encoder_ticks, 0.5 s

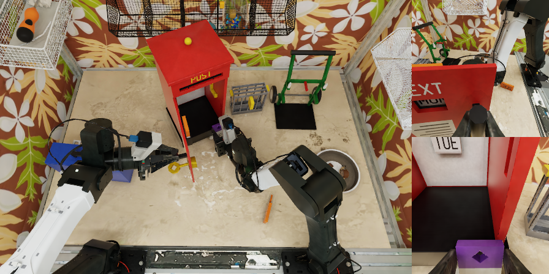R joints 37 121 47 61 11 3, 430 -24 57, 87 41 -26, 43 -91 0, 50. L joints -10 64 45 -13 67 31, 246 102 256, 16 -96 -21, -99 -17 0, 17. Camera -5 10 855, 45 2 -89, 1 -100 -2
2463,3429,2579,2737,2174,2083,50,1935,2781,2559,1905,2806,2396,17

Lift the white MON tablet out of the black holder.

2463,3419,2567,2740,2169,2081,60,1935,2781,2559,1905,2806,2396,1
